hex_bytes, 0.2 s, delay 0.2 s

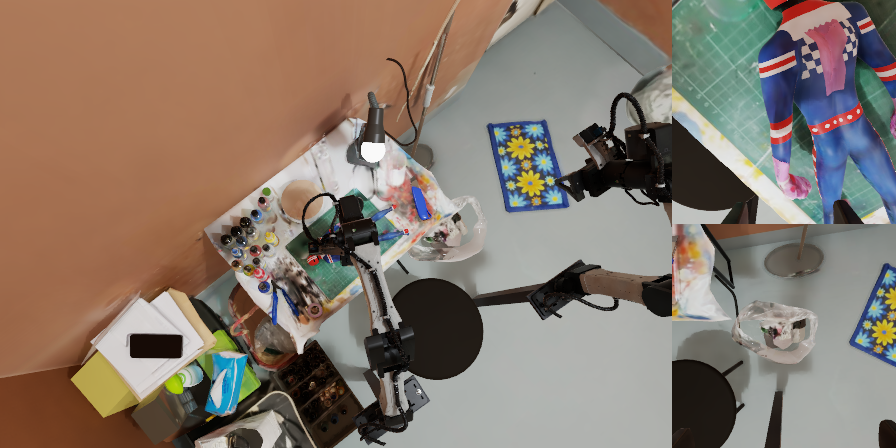R 571 870 346, -26 88 39, 85 1 53, 94. L 39 1061 190, -5 100 2, -6 -2 100, 41. Camera 1185, 0 97 24, 100 0 0

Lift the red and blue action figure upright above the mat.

8008008008008008000007FE8038118057FB8008E0
